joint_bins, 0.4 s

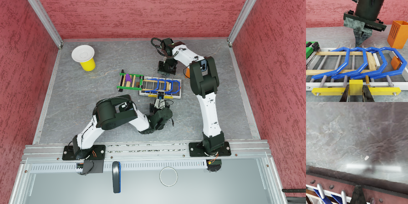R joints 21 132 107 -57 -13 30, 431 -96 29, 3 26 -97, -13 -96 -26, 0. L joints -72 128 55 49 -62 -22, 281 -76 49, 97 -13 -20, -13 -99 0, 17. Camera -195 -17 917, 46 -2 -89, -3 -100 0

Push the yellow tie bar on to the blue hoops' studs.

128 128 128 128 128 128 0 131 129 130 129 131 130 0
